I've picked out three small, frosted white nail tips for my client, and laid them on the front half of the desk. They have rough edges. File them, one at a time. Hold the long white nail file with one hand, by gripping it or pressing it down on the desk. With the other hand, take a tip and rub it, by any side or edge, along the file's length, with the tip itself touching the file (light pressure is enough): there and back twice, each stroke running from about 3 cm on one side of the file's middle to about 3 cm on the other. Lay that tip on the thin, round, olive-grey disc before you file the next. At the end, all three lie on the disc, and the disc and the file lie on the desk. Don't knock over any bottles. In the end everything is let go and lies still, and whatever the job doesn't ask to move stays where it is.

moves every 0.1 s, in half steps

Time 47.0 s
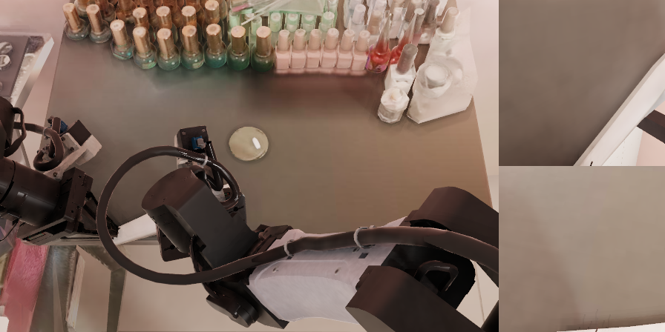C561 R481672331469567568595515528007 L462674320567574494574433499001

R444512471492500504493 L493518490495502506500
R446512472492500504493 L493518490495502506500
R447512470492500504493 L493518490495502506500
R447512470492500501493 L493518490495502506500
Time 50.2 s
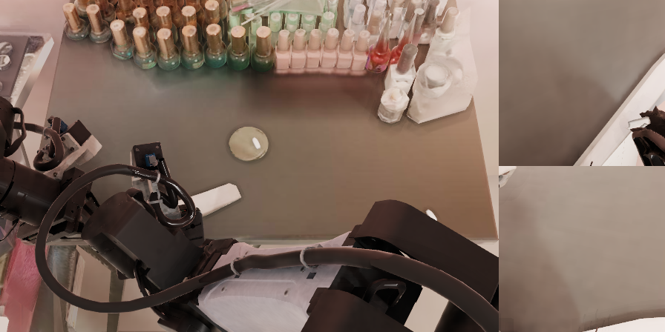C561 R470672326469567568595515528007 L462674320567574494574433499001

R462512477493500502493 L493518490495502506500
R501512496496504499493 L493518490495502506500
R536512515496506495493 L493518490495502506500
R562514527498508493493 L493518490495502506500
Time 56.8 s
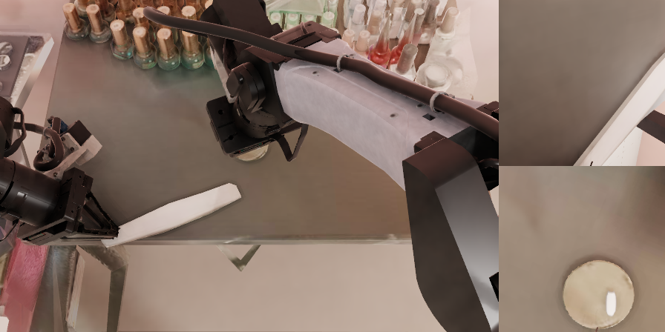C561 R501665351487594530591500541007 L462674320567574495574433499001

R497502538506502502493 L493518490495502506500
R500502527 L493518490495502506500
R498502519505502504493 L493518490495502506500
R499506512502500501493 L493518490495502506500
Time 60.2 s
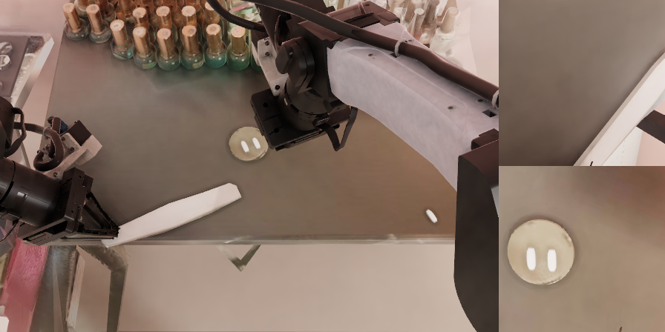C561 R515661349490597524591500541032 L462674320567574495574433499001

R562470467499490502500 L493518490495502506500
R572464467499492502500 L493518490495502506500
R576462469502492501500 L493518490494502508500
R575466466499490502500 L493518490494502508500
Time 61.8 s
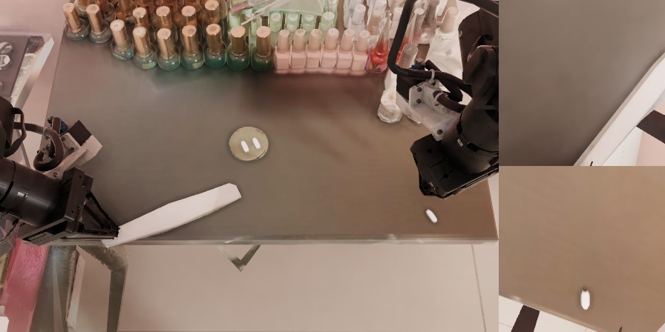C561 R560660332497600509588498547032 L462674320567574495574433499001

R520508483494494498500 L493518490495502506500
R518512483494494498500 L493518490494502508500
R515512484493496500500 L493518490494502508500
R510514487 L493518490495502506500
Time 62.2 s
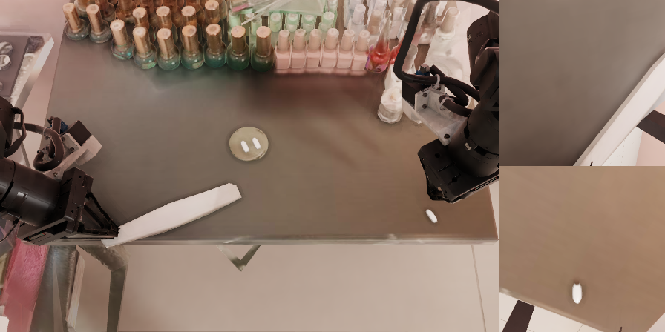C561 R562661331498600507587498548032 L462674320567574495574433499001

R502516491497498500500 L493518490495502506500
R498518493 L493518490494502508500
R498516493 L493518490494502508500
R500510497 L493518490495502506500
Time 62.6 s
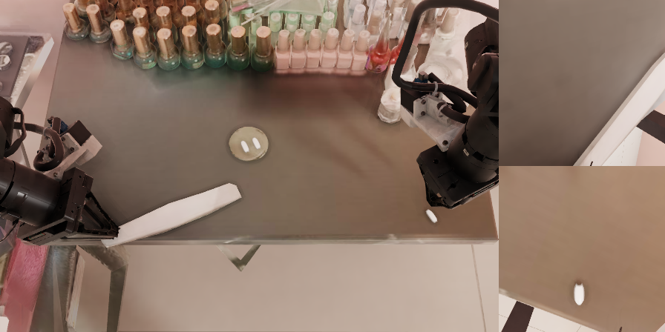C561 R562663330498600506587499549032 L462674320567574495574433499001

R500506497 L493518490495502506500
R500504497 L493518490494502508500
R500504497 L493518490494502508500
L493518490495502506500
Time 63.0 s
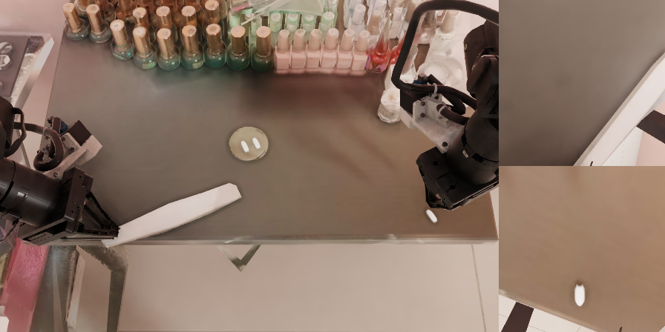C561 R562664329498600505587499549032 L462674320567574495574433499001

L493518490495502506500
L493518490494502508500
L493518490494502508500
L493518490495502506500
L493518490495502506500
L493518490494502508500
R495516504500500503500 L493518490494502508500
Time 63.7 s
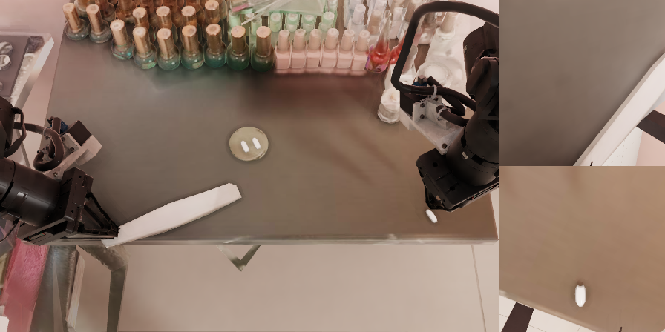C561 R562665330498600506587499549032 L462674320567574495574433499001

R488532506501500506500 L493518490495502506500
R489532502 L493518490495502506500
R488534496496500505500 L493518490494502508500
R490530500 L493518490494502508500
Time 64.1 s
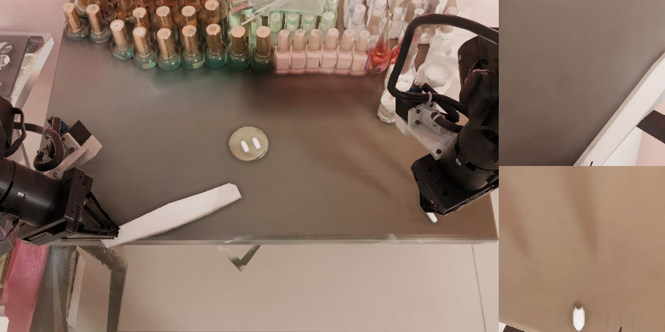C561 R562669331498600507587499549032 L462674320567574495574433499001

R490532500 L493518490495502506500
R488526499 L493518490495502506500
R492520497 L493518490494502508500
R494518498497500500500 L493518490494502508500
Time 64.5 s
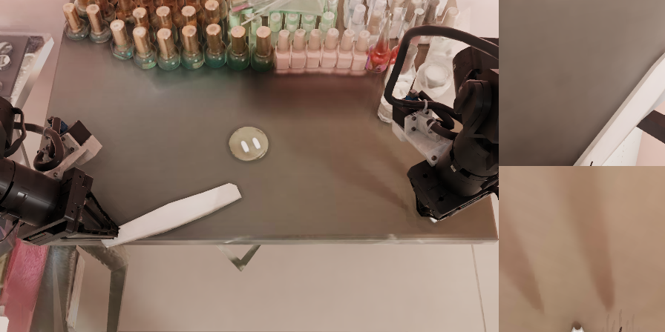C561 R562673331498600507587499549032 L462674320567574495574433499001

R497518498 L493518490495502506500
R498518493496500499500 L493518490495502506500
R497518488493500500500 L493518490494502508500
R497514490 L493518490494502508500
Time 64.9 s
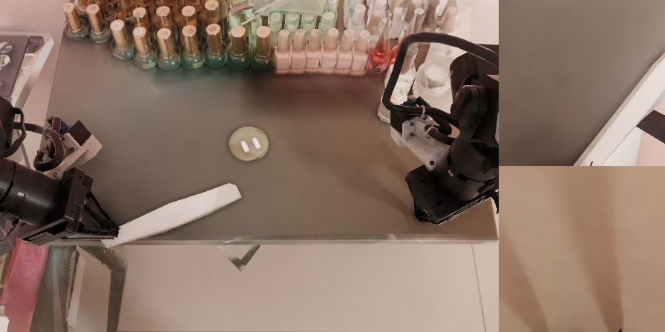C561 R562675330498600505587500549032 L462674320567574495574433499001

R496510495 L493518490495502506500
R496506495 L493518490495502506500
R496508495 L493518490494502508500
R498508496 L493518490494502508500
R498506496 L493518490495502506500
R496506495 L493518490495502506500
R496506495 L493518490494502508500
R496508495 L493518490494502508500
R496508495497500500467 L493518490494502508500
R496508495497500500467 L493518490495502506500
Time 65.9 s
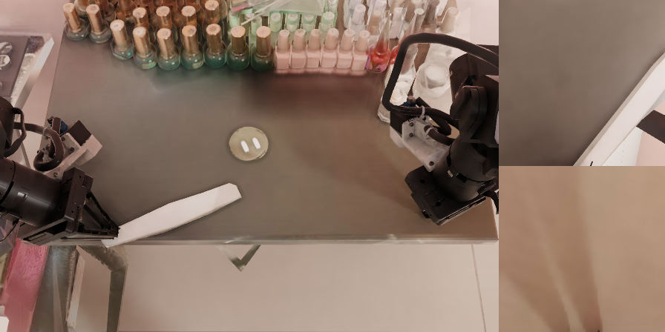C561 R561676330497600505587500549008 L462674320567574495574433499001

R496508495496500499490 L493518490495502506500
R498506496497500498493 L493518490494502508500
R498506496497500498493 L493518490494502508500
R498506496497500498493 L493518490495502506500
R498506496 L493518490494502508500
R498508496 L493518490494502508500
R498506496 L493518490494502508500
R498506496 L493518490494502508500
R496506495 L493518490495502506500
R496506495 L493518490495502506500
R496508495 L493518490494502508500
R498506496 L493518490494502508500
R498478503508504506493 L493518490495502506500
R497450510520506513493 L493518490495502506500
R467438510528508519493 L493518490494502508500
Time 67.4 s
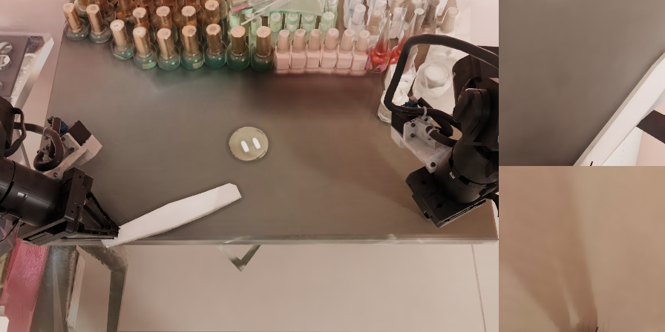C561 R561674330495600509588500548007 L462674320567574495574433499002

R441430516533508522493 L493518490494504508500
R436446509526508519493 L493518490494502508500
R420464503520510520493 L493518490495502506500
R413472502517512520493 L493518490495502506500
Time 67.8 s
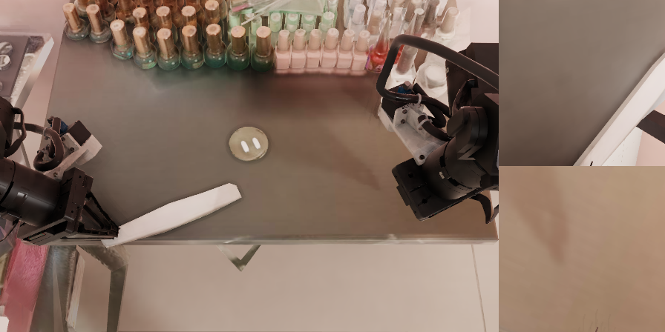C561 R552667332488597523589500546007 L462674320567574495574433499002

R404470501519514522493 L493518490494502508500
R427472500514514518493 L493518490494502508500
R430474500515516516493 L493518490495502506500
R424476505518518516493 L493518490495502506500
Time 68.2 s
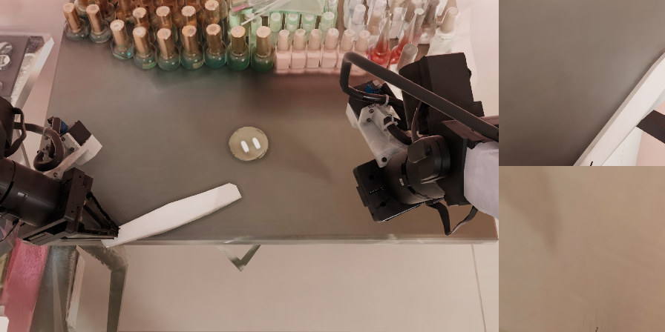C561 R539666332482593533590502544007 L462674320567574495574433499002

R416476502519518514493 L493518490494502508500
R420486500515520514493 L493518490494502508500
R423498500512522514493 L493518490495502506500
R424506498510522513493 L493518490494502508500
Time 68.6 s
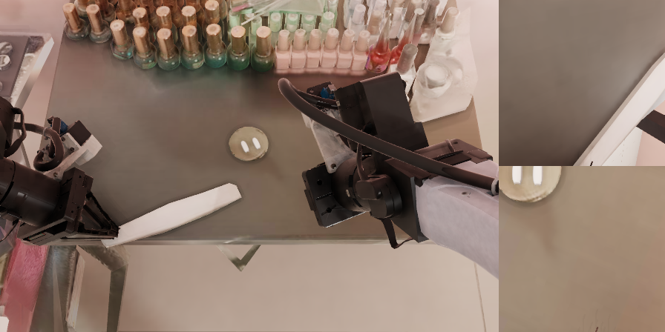C561 R523665333476587542591505541007 L462674320567574495574433499002

R447508498506520509493 L493518490494502508500
R447510498504520508493 L493518490495502506500
R439506502510520510493 L493518490494502508500
R423504502513518512493 L493518490494502508500
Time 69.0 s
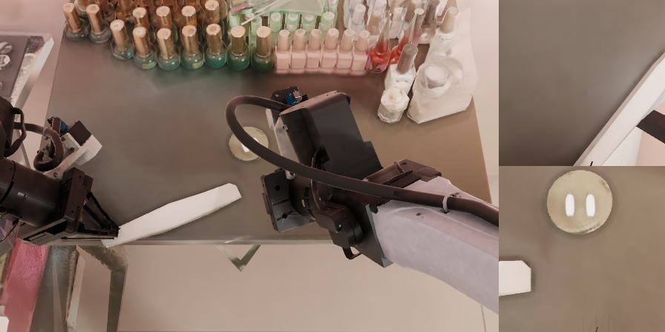C561 R511665333473582550592508537007 L462674320567574495574433499002

R447504500508518509493 L493518490494502508500
R451500506508520509493 L493518490495502506500
R442492514513520512493 L493518490494502508500
R425488516516518515493 L493518490494502508500
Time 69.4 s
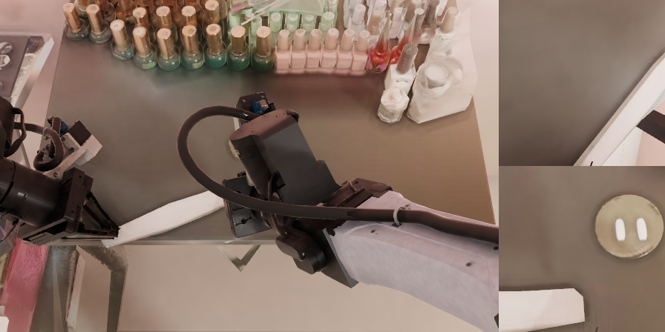C561 R500666333470577556593511534007 L462674320567574495574433499002

R442486517513516512493 L493518490494502508500
R443498512518520513493 L493518490494502508500
R439504512522522514493 L493518490494502508500
R452514501517520510493 L493518490495502506500
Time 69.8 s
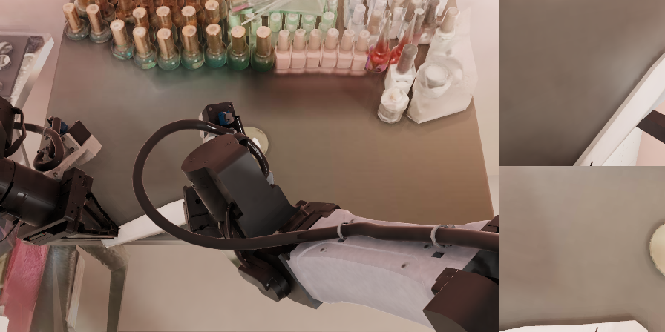C561 R489667334467569565594515531007 L462674320567574495574433499002

R484526501506516505493 L493518490495502506500
R505526506503514502493 L493518490494502508500
R508526503500510500493 L493518490494502508500
R508526499500508497493 L493518490494502508500
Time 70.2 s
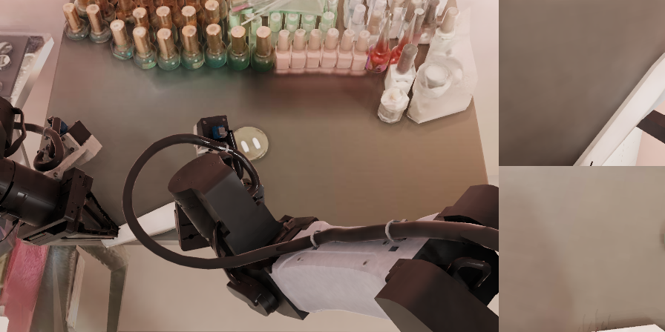C561 R488671334469567568595516528007 L462674320567574495574433499002

R508522496497506498493 L493518490494502508500
R508520493497504498493 L493518490494502508500
R509524492495504496493 L493518490495502506500
R511530488494504495493 L493518490494502508500
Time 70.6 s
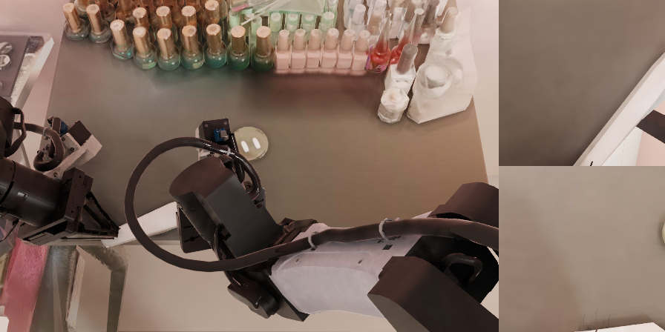C561 R488672334470567568595516527007 L462674320567574495574433499002

R511534486492502494493 L493518490494502508500
R513538482490502493493 L493518490494502508500
R514544481489502492493 L493518490494502508500
R517548478487502490493 L493518490494502508500
R517550478487502490493 L493518490495502506500
R517550478487502490493 L493518490494502508500
R517550478487502490493 L493518490494504508500
R517550478487502490493 L493518490494502508500
R517550478487502490493 L493518490495502506500
R517550478487502490493 L493518490494502508500
R518550476487502490493 L493518490494502508500
R517550478488500489493 L493518490494502508500
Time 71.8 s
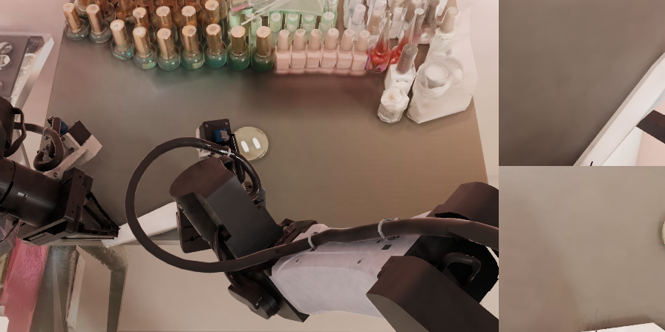C561 R488672334470567568595516527007 L462674320567574495574433499002

R517550478488500489493 L493518490494502508500
R487530478491498496493 L493518490495502506500
R457510478493496502493 L493518490494502508500
R443510472492496501493 L493518490494502508500
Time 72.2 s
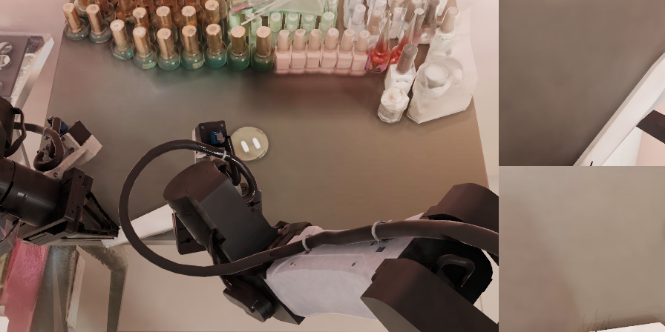C561 R486672333470566568595515527007 L462674320567574495574432499002

R437512468490496503493 L493518490495502506500
R441512468493498502493 L493518490494502508500
R443512470493500502493 L493518490494504508500
R443512470493500502493 L493518490494502508500
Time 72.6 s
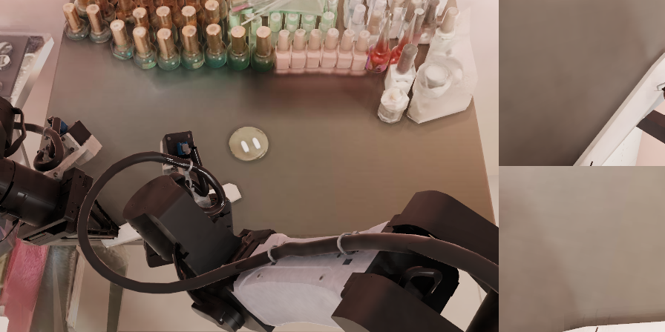C561 R477672329469567567595516529007 L462674320567574495574432499002

R444512471493500502493 L492518491495502506500
R446514469493500502493 L493518490494502508500
R446514469492502501493 L493518490494502508500
R453514472493502500493 L493518490494502508500
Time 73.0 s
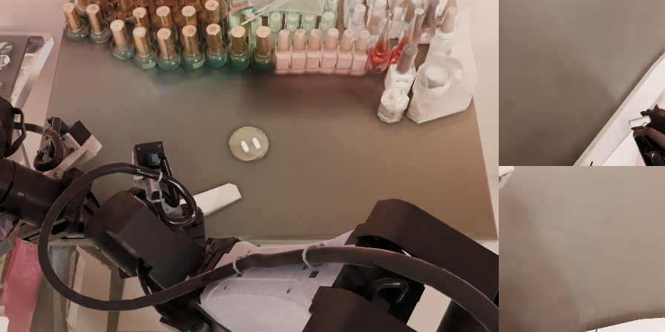C561 R470672326469567567595516528007 L462674320567574495574432499002

R459514474494500501493 L493518490494502508500
R499514494496504499493 L493518490494502508500
R536516512496506495493 L493518490494502508500
R561516526499508492493 L493518490494502508500
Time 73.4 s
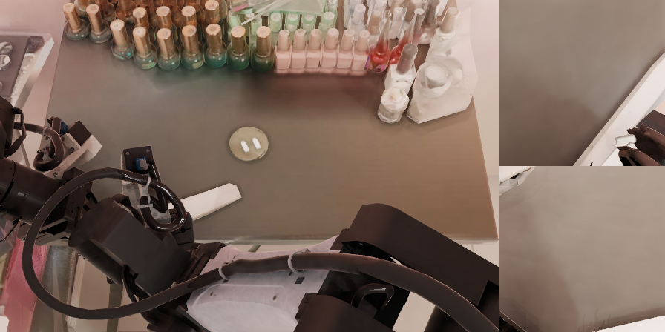C561 R468672325468567567595517528007 L462674320567574495574432499002

R571516526497506490493 L493518490494502508500
R576516525498506489493 L493518490494502508500
R570516520497502490493 L493518490494502508500
R567516518497502490493 L493518490494502508500
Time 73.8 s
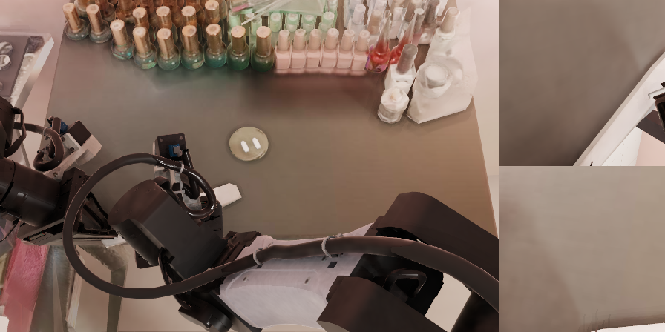C561 R477672330470566569595517525007 L462674320567574495574432499002

R567516518497500490493 L493518490494502508500
R567514518497500490493 L493518490494502508500
R565514516497500490493 L493518490494502508500
R564514515497500490493 L493518490494504508500
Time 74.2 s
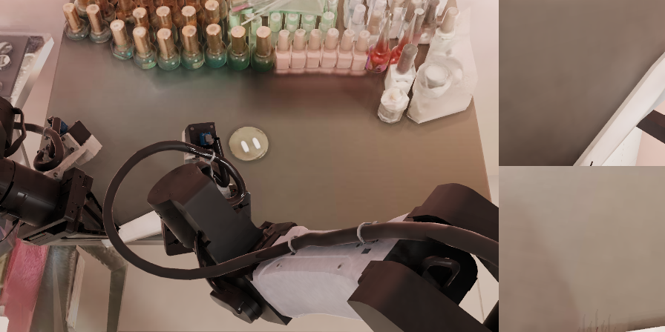C561 R485672333471566569595516525007 L462674320567574495574432499002

R556514512496500492493 L493518490494502508500
R550514507496500492493 L492518491495502506500
R508514489494496495493 L493518490494502508500
R472514474493494500493 L493518490494504508500
